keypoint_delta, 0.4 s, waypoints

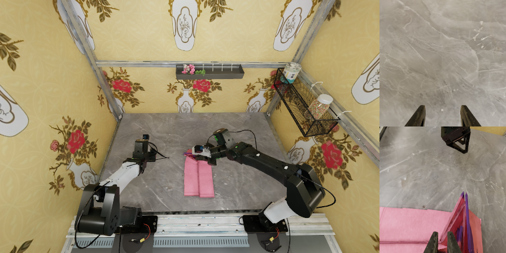R 38 711 389, -79 60 10, -3 -20 98, 11. L -237 793 470, -2 72 69, 100 1 2, 39. Camera 877, 0 77 64, 100 0 0

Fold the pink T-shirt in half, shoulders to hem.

R504490440483471537484466512 L500500500505500500496500500
